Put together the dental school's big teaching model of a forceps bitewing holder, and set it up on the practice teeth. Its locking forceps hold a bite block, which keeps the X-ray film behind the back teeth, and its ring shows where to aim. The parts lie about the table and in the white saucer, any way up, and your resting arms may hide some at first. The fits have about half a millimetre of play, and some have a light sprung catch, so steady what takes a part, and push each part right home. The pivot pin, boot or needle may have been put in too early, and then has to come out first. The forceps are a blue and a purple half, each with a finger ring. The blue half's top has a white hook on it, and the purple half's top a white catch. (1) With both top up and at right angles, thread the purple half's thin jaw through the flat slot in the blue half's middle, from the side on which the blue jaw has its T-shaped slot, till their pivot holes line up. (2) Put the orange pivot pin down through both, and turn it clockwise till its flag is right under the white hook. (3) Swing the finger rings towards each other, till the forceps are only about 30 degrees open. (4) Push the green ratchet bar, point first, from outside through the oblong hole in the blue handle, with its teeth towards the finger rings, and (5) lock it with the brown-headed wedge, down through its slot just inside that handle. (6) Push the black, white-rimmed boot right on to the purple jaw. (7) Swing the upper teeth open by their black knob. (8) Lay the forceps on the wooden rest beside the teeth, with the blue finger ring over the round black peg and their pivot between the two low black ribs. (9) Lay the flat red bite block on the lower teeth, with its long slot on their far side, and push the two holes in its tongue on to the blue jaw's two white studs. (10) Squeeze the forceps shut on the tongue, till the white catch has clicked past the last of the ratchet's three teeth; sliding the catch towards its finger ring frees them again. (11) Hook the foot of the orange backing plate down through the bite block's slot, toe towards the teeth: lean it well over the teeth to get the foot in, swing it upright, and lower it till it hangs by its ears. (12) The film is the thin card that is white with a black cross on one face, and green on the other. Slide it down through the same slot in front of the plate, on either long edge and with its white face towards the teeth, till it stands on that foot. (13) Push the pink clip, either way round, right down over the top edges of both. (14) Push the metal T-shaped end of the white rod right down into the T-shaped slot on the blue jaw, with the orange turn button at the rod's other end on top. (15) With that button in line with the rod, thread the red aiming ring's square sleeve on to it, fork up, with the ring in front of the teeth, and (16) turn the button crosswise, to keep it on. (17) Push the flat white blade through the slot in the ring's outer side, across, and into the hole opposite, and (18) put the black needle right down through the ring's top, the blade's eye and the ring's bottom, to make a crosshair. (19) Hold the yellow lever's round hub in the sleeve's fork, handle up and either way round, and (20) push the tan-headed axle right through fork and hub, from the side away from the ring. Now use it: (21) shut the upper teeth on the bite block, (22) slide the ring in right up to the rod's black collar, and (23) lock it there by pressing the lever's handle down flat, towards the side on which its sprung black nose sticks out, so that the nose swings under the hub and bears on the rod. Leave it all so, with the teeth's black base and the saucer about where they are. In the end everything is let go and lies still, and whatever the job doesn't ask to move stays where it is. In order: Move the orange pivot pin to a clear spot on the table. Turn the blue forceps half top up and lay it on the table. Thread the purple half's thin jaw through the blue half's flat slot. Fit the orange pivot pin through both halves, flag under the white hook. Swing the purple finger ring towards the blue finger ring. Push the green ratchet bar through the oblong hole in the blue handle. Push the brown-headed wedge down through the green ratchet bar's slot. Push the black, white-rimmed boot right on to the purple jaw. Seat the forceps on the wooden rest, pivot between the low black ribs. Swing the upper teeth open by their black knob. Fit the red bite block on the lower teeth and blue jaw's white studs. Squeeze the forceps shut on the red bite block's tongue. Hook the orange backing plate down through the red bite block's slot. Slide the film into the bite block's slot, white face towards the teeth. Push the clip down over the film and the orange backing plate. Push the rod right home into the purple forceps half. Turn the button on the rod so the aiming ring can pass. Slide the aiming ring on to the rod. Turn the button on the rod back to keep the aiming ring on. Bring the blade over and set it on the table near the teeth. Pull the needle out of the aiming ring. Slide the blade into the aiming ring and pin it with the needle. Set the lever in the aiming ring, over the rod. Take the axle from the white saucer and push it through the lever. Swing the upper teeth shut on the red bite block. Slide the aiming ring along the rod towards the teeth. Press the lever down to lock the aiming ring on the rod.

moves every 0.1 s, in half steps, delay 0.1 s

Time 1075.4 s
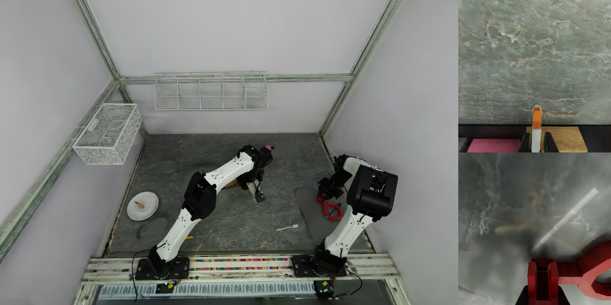C551 R614710348477596487557503418020 L525694358499600500407499462012

R494438498503496499490 L517476506498474466500
R485438502514492497490 L514458511501476465500
R475436505523490493490 L507458507501478469500
R469438508531488492490 L501466503499480476500
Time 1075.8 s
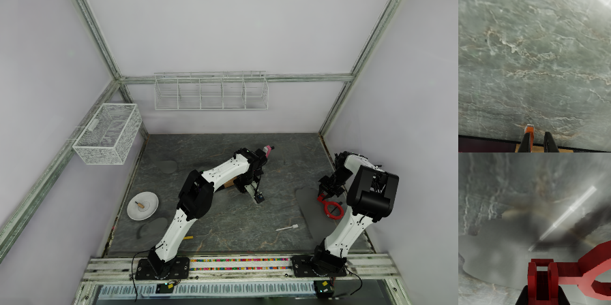C551 R613704349478597489559504420020 L523695358509600496413506451012

R467444510535486489490 L497472498498480477500
R457454508541482488490 L493474496496474473500
R446456506546478487490 L492472497493468467500
R436460507552476486490 L491470499493462462500
